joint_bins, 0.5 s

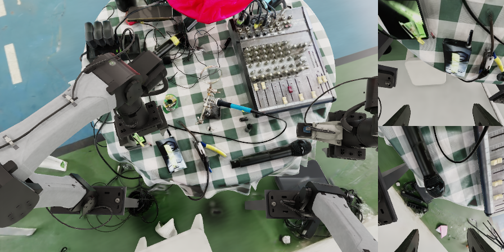R joints -8 56 58 -82 -5 -94, 157 -319 174, 18 6 -98, 98 -8 18, 56. L joints -39 87 72 -81 16 -60, 155 127 151, -24 -16 -96, 38 -92 6, 72. Camera -13 22 803, 29 0 -96, 2 -100 0

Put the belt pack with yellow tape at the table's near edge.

128 128 128 128 128 128 157 135 129 146 109 127 140 202
